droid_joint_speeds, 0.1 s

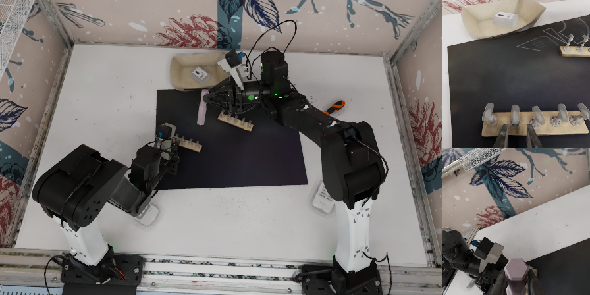R joints 24 128 91 17 -70 7, 425 61 187, -9 99 -11, 90 3 -44, 19. L joints -25 107 19 63 -5 -3, 357 160 31, 86 -29 -43, -32 -95 0, 18. Camera -41 17 891, 42 0 -91, 5 -100 2

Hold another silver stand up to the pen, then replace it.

[0.00, 0.00, 0.00, 0.00, 0.00, 0.00, 0.93, 0.03, 0.14, 0.04, 0.11, -0.02, -0.01, 0.80]
